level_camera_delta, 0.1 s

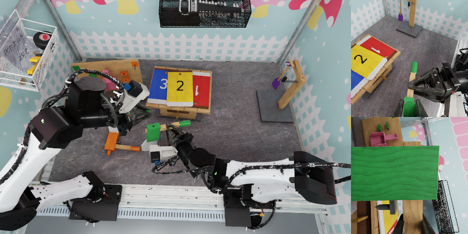R -22 667 327, -53 2 85, 14 -98 12, 18. L -85 545 314, 79 50 34, 44 -7 -90, 14. Camera 922, 0 87 48, 100 0 0

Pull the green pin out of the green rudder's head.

R500500500500500500482 L461535505490479517486
